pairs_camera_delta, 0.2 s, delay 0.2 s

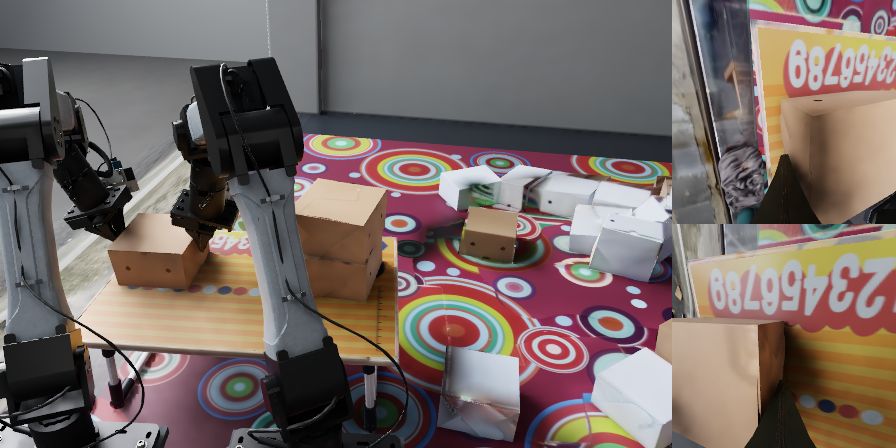R -231 37 991, -21 74 64, 97 24 4, 0. L -379 29 1011, 34 76 55, 93 -20 -30, 0. Camera 579, 0 -86 -50

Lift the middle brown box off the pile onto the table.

R: position x=+2 y=-9 z=-5 rotation rx=+0.2 ry=-1.4 rz=+1.1 | L: position x=-9 y=-9 z=+1 rotation rx=+0.9 ry=-1.1 rz=-0.1
